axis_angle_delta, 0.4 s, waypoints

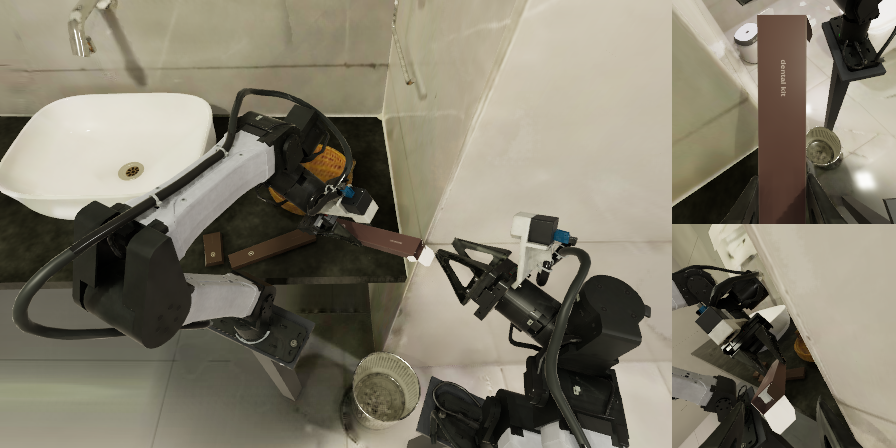R 162 -59 247, 40 92 -5, 80 -37 -48, 50. L 175 89 187, 6 -79 -61, -97 9 -21, 32. Camera -146 -15 705, 51 24 -83, 41 -91 0

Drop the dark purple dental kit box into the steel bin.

right position: 0.0 0.9 0.2; rotation: -0.24 -0.77 0.59 29.4; gripper: 5.0
left position: 0.6 -0.8 0.8; rotation: -0.30 -0.07 -0.95 5.4; gripper: 1.6
